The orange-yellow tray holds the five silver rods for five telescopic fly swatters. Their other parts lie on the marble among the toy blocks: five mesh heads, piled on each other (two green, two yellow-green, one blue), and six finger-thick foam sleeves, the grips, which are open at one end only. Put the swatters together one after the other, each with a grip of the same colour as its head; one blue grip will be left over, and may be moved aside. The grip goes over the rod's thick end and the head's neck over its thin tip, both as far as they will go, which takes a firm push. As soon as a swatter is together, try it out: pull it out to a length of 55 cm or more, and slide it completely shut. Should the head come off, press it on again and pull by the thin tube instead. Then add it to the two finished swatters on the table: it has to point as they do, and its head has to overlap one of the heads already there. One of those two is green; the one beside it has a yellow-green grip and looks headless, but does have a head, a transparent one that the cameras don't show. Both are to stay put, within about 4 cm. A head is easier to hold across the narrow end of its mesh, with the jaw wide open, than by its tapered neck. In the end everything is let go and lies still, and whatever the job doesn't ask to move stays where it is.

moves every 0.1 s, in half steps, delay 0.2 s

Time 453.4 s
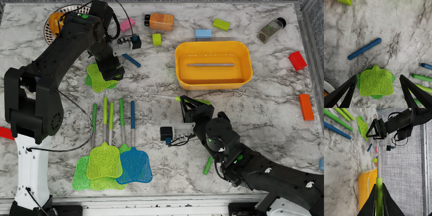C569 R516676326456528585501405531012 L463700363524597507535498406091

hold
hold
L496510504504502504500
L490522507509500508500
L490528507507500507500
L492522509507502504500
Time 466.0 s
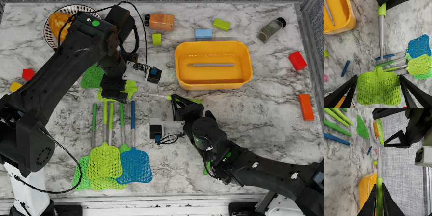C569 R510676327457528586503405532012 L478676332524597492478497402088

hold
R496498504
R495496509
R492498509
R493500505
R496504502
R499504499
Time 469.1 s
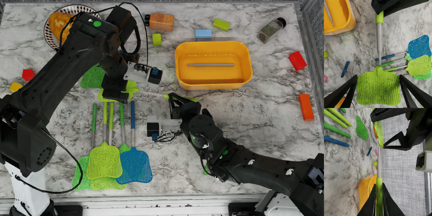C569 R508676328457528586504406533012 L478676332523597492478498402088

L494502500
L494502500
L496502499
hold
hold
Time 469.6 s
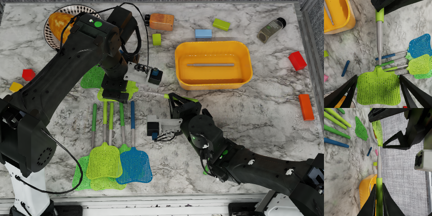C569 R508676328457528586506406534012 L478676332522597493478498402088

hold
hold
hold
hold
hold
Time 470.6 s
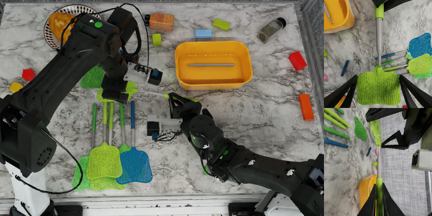C569 R508676328457528586506406534012 L478677332521598493478498402088

L504496498500502497490
L506496497500506494490
L511496494500506494490
L514496491500508494490
L518494489500508494490
L521494489500508494490
L518494492500506494490
L513494495
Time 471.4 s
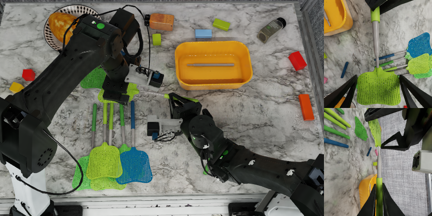C569 R508676328457528586506406534012 L479677331521597492475498403088

L507494498
L506494500
L506494500
L506494500
L504494501
L504494501
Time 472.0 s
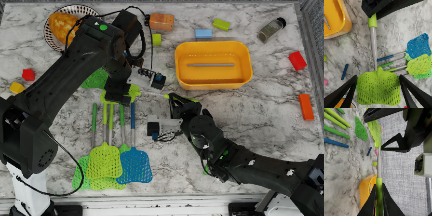C569 R508676328457528586506406534012 L480677330522597491473497404088

L501494501
L500496503
L500496503
L500496503
L500496503
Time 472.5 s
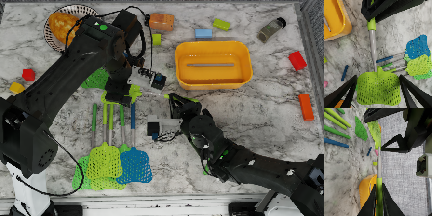C569 R508676328457528586506406534012 L481677330523597491473497404088

L500496503
L500496503
L500496503
L500496503
L501496501
L493496507501496501490
L485496513501494501490
L479496516501492501490
L475498518501490501490
L481498515501492501490
R497504500 L488500510
R497504500 L497500503
L503500500501500501490
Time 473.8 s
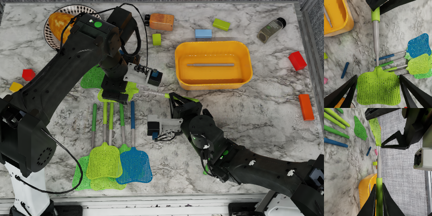C569 R509676328457528586507406534012 L478676332523597492476497403088

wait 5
R501502501500498497490
R500502500503498494490 L499500501500496500490
R501500501505498491490 L499500501499494501490
R501500501507498490490 L499500501499492501490
R501500501504498493490 L499500501499494501490
hold
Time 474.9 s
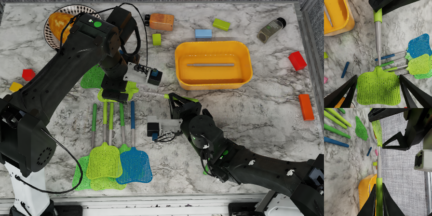C569 R508676328457528586503406533012 L478676332523597492477498403088

hold
hold
hold
hold
hold
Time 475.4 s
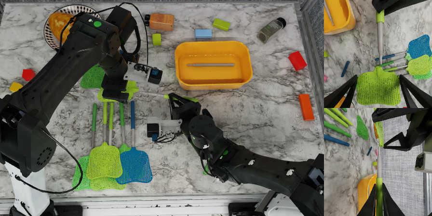C569 R508676328457528586501405532012 L478676332523597493479498402088

hold
R501498501499502504490
R501498501497502506490 L500502497500502500490
R500498500496502507490
R500498500495502509490 L499502499500504500490
R500498500496502510490
R500498500496502507490
R500498500497502506490
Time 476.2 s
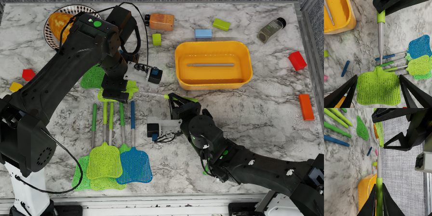C569 R508676328457528585503406533012 L478676332523597493479498402088

R500498500497502506490
hold
hold
hold
hold
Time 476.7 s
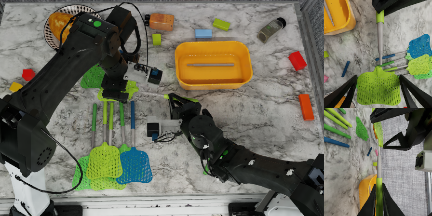C569 R508676328456528585505406534012 L478676332523597493477498403088

hold
hold
R500498500
R501498501
hold
R501498501501502499490
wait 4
L503500497500502500490
R503498503 L503500497500504500490
L504500496
L505500494500506500490
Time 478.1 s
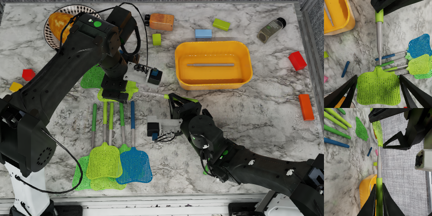C569 R508676328457529586506406534012 L478676332523597492477498403088

L504500496
L506500497
L506500497
L506500497
L506500497
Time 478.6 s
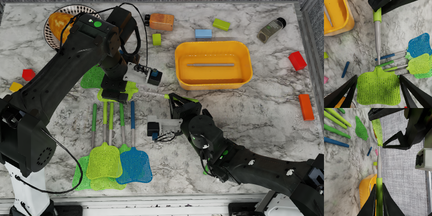C569 R508676328457528586505406534012 L478676332523597492476498403088

L504500498
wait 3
L503500500500496500490
L504500498500492500490
L507500498499492499490
L507500498497490500490
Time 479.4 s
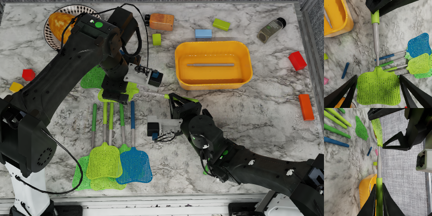C569 R508676328457528586505406534012 L479676331523597492474498403088

L506500500499492499490
L507498498499492499490
L507500498500494500490
L510500498
L513500498
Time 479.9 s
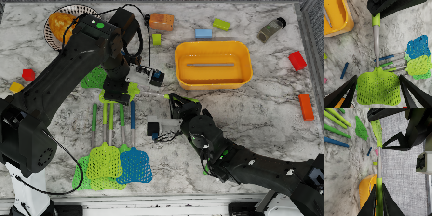C569 R508676328457528586505406534012 L479676331523597492477497403088

L514498497
L511498497
L510498498
L508498497
L508498497
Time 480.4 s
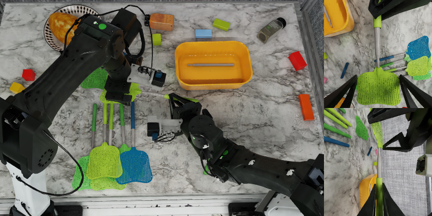C569 R508677328457529586505406534012 L480676331522597492478497403088

L508498497
L507498498
L507498498
L507498498
L504498498
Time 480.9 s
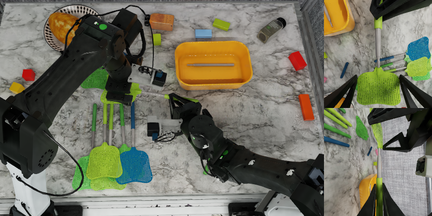C569 R508677328457529586505406534012 L480676331522597493479497402088

L504500498
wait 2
R484494494500492503490 L519496491495502490490
R468488487500484506490 L535490483494504483490
R451482479500476508490 L557484471491508475490
R434476474500468511490 L579478462487512467490
R419472466502462513490 L596474453486514459490
R404466460502456515490 L613466443483518451490
R405464458502456515490 L615466443483518451490
R405462458501454517490 L618464443482520448490
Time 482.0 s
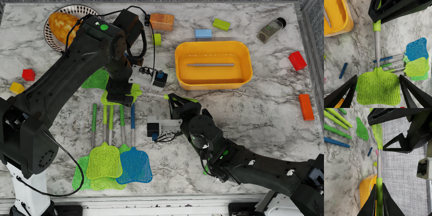C569 R508677328456529585504406534012 L481676329521597491479496402088

R409464460502456518490 L618464449485520448490
R406462460502454518490 L620464447485520448490
R409464460502456518490 L617464450485520448490
R411464461503456517490 L616464452487520450490
R435474476502470513490 L587476468492514462490
R460482490503484508490 L560486485496510475490
R485490502502496504490 L531494499502504486490
R508498512503508500490 L503500514506500497490
R508498512503508500490 L505500513506500497490
R505500510503506500490 L505500510
R497500506 L505500507
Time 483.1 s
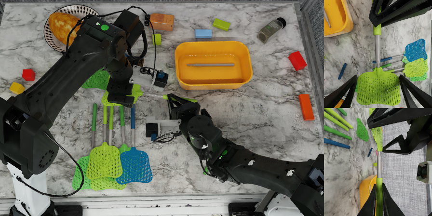C569 R507676328457529585504406534012 L481676330523597492480496402088

R496500504 L503502506
R497500506 L502502504
R497500506 L502502504
R496500504
R494500503
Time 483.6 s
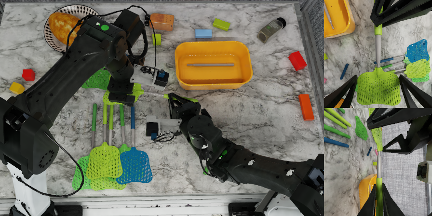C569 R508676328458528586505406533012 L482676330523597493480498402088

R494500500
R494500500
L498502496
L500500494
L500500494
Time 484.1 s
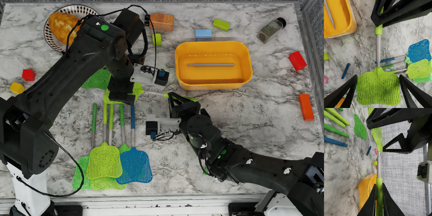C569 R508676329459528587505406533012 L482676331523597494480499402088

L500500494
L500500494
L500498494
L501496496
L501496496
R504498501 L496498502499512501490
R509500503500502500490 L492498506500524503490
R528502502500506500490 L468500514500528506490
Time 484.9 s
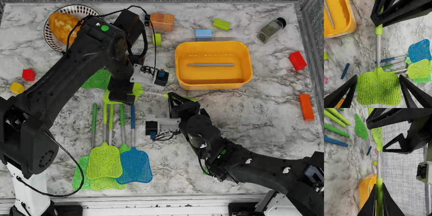C569 R508677329459528586505406533012 L482677331523597493479498402088

R550506500498510496490 L446508520499526510490
R570512492497508494490 L423514521498518511490
R590516485495510493490 L402518521499512516490
R604522482497510492490 L371524525499506521490
R608524480497510492490 L350524527500504527490
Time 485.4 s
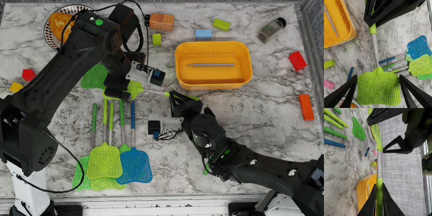C569 R512674329456526586507405532012 L481674332530595490466501406088

R608518480497510494490 L340518529503502530490
R607514479498510496490 L335512527505502530490
R604516479497508497490 L335512525505502530490
R602518478497508497490 L337512523504502531490
R595520479494508497490 L344514521503502532490
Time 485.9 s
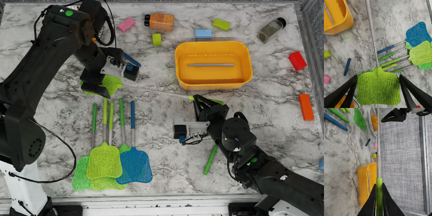C569 R529674326458526587505405532012 L463675336532594489465500406088

R588522478493508499490 L349514518501502531490
R577526479493508499490 L358514515500502533490
R570528480492508500490 L366514515500502533490
R548530484492508500490 L393516510498498531490
R529532486490506502490 L414522505497494530490
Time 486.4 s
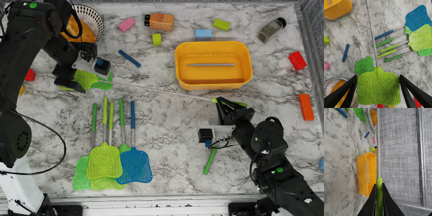C569 R543672324457525587505405530012 L447674339533594490466502406088

R504534487490504502490 L446522496495482526490
R487532488490500502490 L469522493495470523490
R488530489490502502490 L469518496498470523490
R498524493493504505490 L468508505502478518490
R505518494493506505490 L475498509503486514490
